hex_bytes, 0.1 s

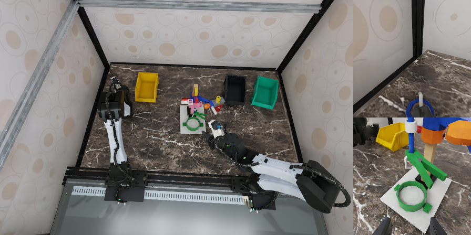R 145 851 378, -55 35 76, 81 -1 59, 42. L -373 940 721, -50 12 86, 87 0 50, 3. Camera 978, 0 89 47, 100 0 0

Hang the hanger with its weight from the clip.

8008008008008008008CD84E82E7A071E7BC855FFF
